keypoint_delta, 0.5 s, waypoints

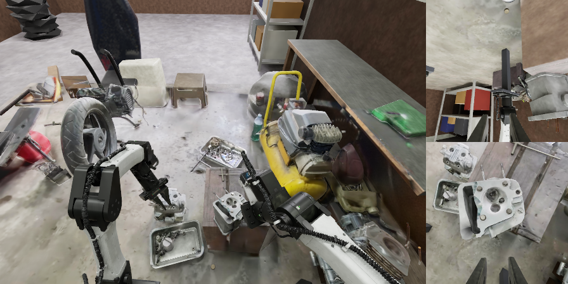R 122 602 295, -22 87 45, 91 1 42, 22. L -167 695 356, 52 74 -44, 64 1 77, 21. Camera 1118, 1 71 70, 100 -1 0

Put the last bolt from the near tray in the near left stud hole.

R508501490511503506514502499 L500500500503500503497500496
